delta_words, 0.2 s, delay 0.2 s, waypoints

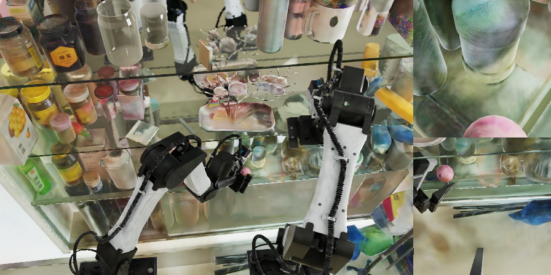R 244 654 523, -5 88 48, 100 2 6, 94. L 117 1012 662, 59 53 61, 72 0 -70, 80. Camera 1058, 0 78 62, 100 1 0

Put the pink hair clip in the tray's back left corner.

L right 7 down 16 away 3 tipnear 2 tipleft 2 close 2
